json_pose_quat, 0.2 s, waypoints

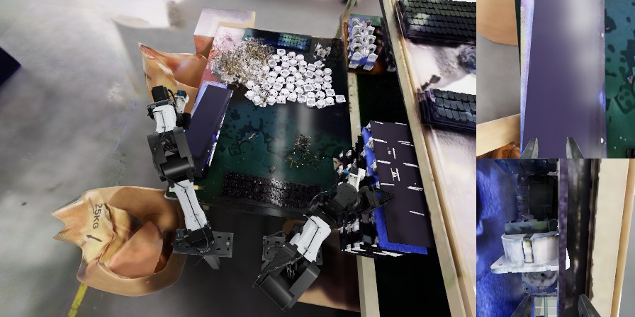R 142 -414 303, 17 -98 -2, 0 -2 100, 43. L 463 292 178, 47 -18 -87, -17 -98 11, 26. Camera -152 43 1049, 47 2 -88, 7 -100 2
{"right": {"position": [0.142, -0.414, 0.303], "rotation": [0.698, 0.710, 0.061, 0.063], "gripper": 0.043}, "left": {"position": [0.463, 0.292, 0.178], "rotation": [0.077, 0.963, -0.068, 0.248], "gripper": 0.026}}

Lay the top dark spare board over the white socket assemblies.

{"right": {"position": [0.146, -0.395, 0.301], "rotation": [0.701, 0.709, 0.059, 0.054], "gripper": 0.044}, "left": {"rotation": [0.080, 0.963, -0.065, 0.247]}}
